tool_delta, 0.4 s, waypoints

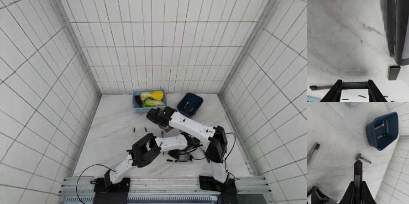R 117 701 431, 37 77 52, 68 -60 41, 12. L 113 868 306, -27 95 19, -40 6 -91, 38. Camera 892, -1 76 65, 100 1 0

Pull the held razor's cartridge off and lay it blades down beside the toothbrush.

R500500500500500500488 L494510509493497501462
